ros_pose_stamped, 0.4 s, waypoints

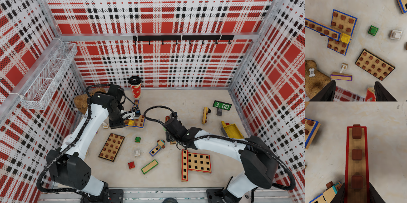R 310 -49 113, 63 15 -76, 15 -99 -6, 31. L 311 221 222, 26 -7 -96, -96 -16 -25, 59. Camera -122 57 899, 64 0 -77, -1 -100 -1
right_pose: {position: {x: 0.3102, y: -0.0494, z: 0.1127}, orientation: {x: -0.937, y: -0.062, z: -0.339, w: 0.056}}
right_gripper: {position: 0.0311}
left_pose: {position: {x: 0.3108, y: 0.2213, z: 0.2215}, orientation: {x: -0.751, y: 0.646, z: -0.122, w: 0.061}}
left_gripper: {position: 0.0587}

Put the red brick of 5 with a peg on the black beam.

right_pose: {position: {x: 0.2922, y: -0.0248, z: 0.1681}, orientation: {x: -0.976, y: -0.001, z: -0.186, w: 0.117}}
right_gripper: {position: 0.0175}
left_pose: {position: {x: 0.2994, y: 0.2438, z: 0.2510}, orientation: {x: -0.798, y: 0.582, z: -0.145, w: 0.066}}
left_gripper: {position: 0.0593}
